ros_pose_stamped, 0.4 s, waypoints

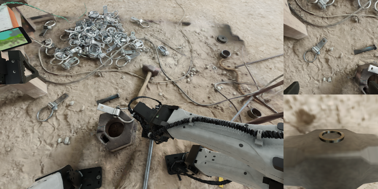R 126 -95 15, -2 0 -100, -32 -95 1, 17. L 272 278 320, 47 0 -88, 1 -100 1, 94. Camera 57 0 570, 45 -12 -89, -14 -99 6
right_pose: {position: {x: 0.1261, y: -0.0945, z: 0.0146}, orientation: {x: 0.986, y: -0.163, z: -0.010, w: 0.003}}
right_gripper: {position: 0.0173}
left_pose: {position: {x: 0.2723, y: 0.2778, z: 0.3202}, orientation: {x: 0.970, y: 0.008, z: 0.245, w: 0.002}}
left_gripper: {position: 0.0940}

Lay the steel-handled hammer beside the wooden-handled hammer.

right_pose: {position: {x: 0.1301, y: -0.0931, z: 0.0460}, orientation: {x: 0.986, y: -0.168, z: -0.001, w: 0.002}}
right_gripper: {position: 0.0038}
